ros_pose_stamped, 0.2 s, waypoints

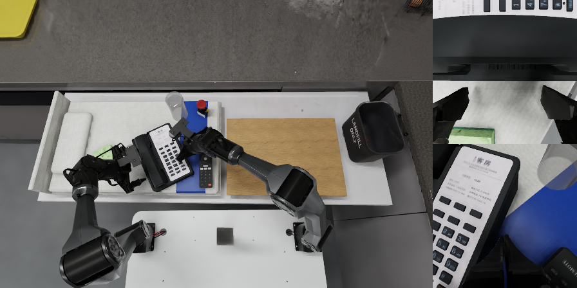R 309 131 99, 27 46 -85, 78 -62 -9, 0. L 226 307 102, 27 -29 -92, -89 -43 -13, 95. Camera 13 -9 933, 34 3 -94, -1 -100 -4
right_pose: {position: {x: 0.3095, y: 0.1311, z: 0.0994}, orientation: {x: -0.870, y: -0.407, z: -0.230, w: 0.157}}
right_gripper: {position: 0.0000}
left_pose: {position: {x: 0.2264, y: 0.3068, z: 0.1022}, orientation: {x: 0.822, y: -0.533, z: 0.198, w: 0.048}}
left_gripper: {position: 0.0946}

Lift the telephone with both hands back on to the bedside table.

right_pose: {position: {x: 0.3052, y: 0.1394, z: 0.0988}, orientation: {x: -0.870, y: -0.408, z: -0.227, w: 0.155}}
left_pose: {position: {x: 0.2313, y: 0.2987, z: 0.1022}, orientation: {x: 0.822, y: -0.532, z: 0.199, w: 0.043}}
left_gripper: {position: 0.0949}
